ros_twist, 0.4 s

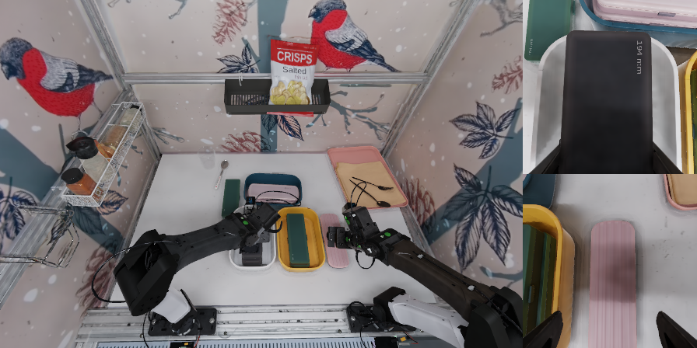R 243 -221 93, 51 8 -86, -2 -99 -10, 90. L 263 95 102, 51 -1 -86, 0 -100 1, 69. Camera -128 74 882, 64 -1 -77, -2 -100 1

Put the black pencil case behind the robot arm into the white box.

right_twist: {linear: {x: 0.000, y: 0.000, z: 0.000}, angular: {x: 0.00, y: 0.00, z: 0.00}}
right_gripper: {position: 0.091}
left_twist: {linear: {x: -0.003, y: 0.000, z: -0.039}, angular: {x: 0.00, y: 0.02, z: 0.01}}
left_gripper: {position: 0.027}
